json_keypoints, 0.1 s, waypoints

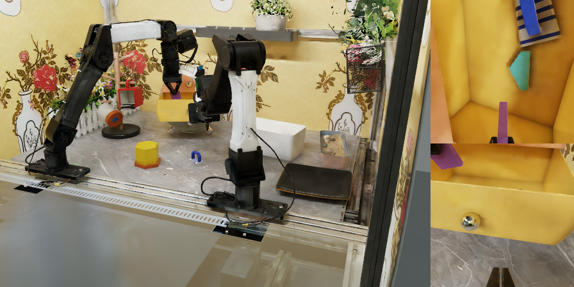R 362 -21 135, 78 49 -39, 54 -84 2, 5. L 430 115 195, 34 11 -93, -85 -39 -35, 6. Camera -887 -568 528, 87 34 -34, 37 -93 0
{"right": {"points": [268.2, -79.5, 181.1, 355.1, -10.0, 134.6, 368.6, -31.1, 134.9]}, "left": {"points": [389.1, 101.5, 307.6, 418.5, 109.5, 190.8, 440.8, 119.6, 200.1]}}

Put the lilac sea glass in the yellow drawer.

{"right": {"points": [269.6, -78.7, 183.0, 358.4, -10.4, 138.5, 370.8, -30.5, 138.7]}, "left": {"points": [407.1, 106.4, 267.1, 435.0, 122.3, 151.0, 451.8, 130.8, 158.0]}}
